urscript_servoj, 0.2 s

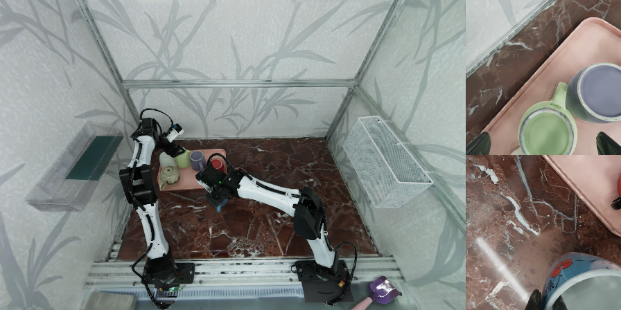R joints 60 121 109 -52 4 8, 263 131 132, 26 33 -91, 78 -63 -1, 8. L joints 13 132 124 -53 31 50, 557 333 146, 49 -44 -75, -71 -70 -6, 85. Camera -128 51 889, 64 -1 -77, -2 -100 0
servoj([1.0503, 2.1111, 1.8957, -0.9108, 0.0611, 0.1377]) # right
rq_move(235) # right
servoj([0.2237, 2.3098, 2.1652, -0.9305, 0.5387, 0.8709]) # left
rq_move(30) # left

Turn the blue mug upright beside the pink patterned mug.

servoj([1.0471, 2.1555, 1.8468, -0.8659, 0.0669, 0.1326]) # right
rq_move(255) # right
servoj([0.2212, 2.3934, 2.1807, -0.9228, 0.5756, 0.9046]) # left
rq_move(32) # left
